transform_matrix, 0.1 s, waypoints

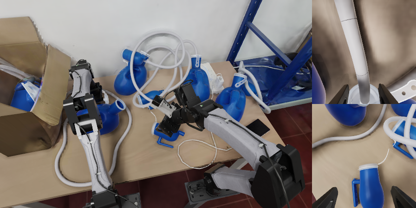R 261 -45 149, 38 50 -78, 78 -62 -1, 84. L 519 241 36, 14 -10 -99, 99 5 13, 46. Camera -117 56 793, 59 -11 -80, -19 -98 0
right matrix: 0.490 0.782 0.385 0.261 0.603 -0.623 0.499 -0.045 0.630 -0.012 -0.777 0.149; gripper: 0.084
left matrix: -0.032 0.990 0.135 0.519 0.994 0.045 -0.099 0.241 -0.105 0.131 -0.986 0.036; gripper: 0.046

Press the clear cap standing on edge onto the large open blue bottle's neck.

right matrix: 0.496 0.778 0.386 0.262 0.599 -0.628 0.497 -0.045 0.629 -0.015 -0.778 0.149
left matrix: -0.015 0.987 0.158 0.523 0.990 0.036 -0.134 0.232 -0.138 0.154 -0.978 0.035; gripper: 0.001
